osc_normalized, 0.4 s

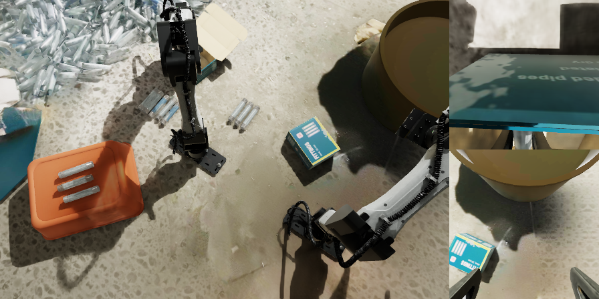R 279 -277 309, 50 -2 -87, 0 -100 2, 94. L 243 450 20, -4 0 -100, 98 -18 -4, 20. Camera -217 -36 983, 27 19 -95, 58 -82 0

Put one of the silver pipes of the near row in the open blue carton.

[0.000, 0.000, 0.000, 0.000, 0.000, 0.000, -1.00, -0.004, -0.001, -0.004, 0.000, 0.000, 0.000, 0.85]
